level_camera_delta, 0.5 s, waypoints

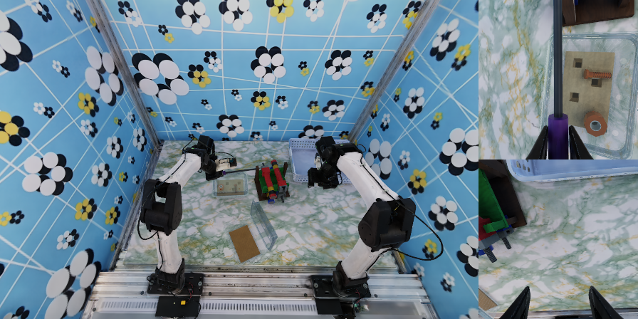R 324 729 456, -1 100 8, 99 2 -10, 60. L -88 775 558, 39 87 29, 15 25 -96, 18. Camera 896, 0 77 64, 100 0 0

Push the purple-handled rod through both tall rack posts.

R500500500500500500500 L596500516500500500482
